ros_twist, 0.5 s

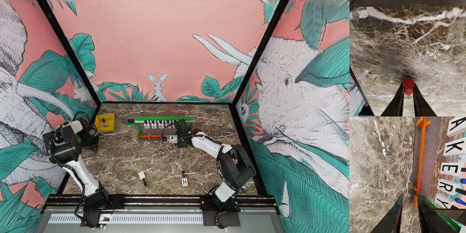R 330 -82 105, 41 27 -87, 90 4 43, 29. L 311 467 15, -8 -3 -100, 23 -97 1, 18. Camera -118 -55 897, 63 -1 -78, 0 -100 1

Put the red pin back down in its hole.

right_twist: {linear: {x: 0.000, y: 0.000, z: 0.000}, angular: {x: 0.00, y: 0.01, z: 0.01}}
right_gripper: {position: 0.030}
left_twist: {linear: {x: 0.000, y: 0.000, z: 0.000}, angular: {x: 0.00, y: 0.00, z: 0.00}}
left_gripper: {position: 0.000}
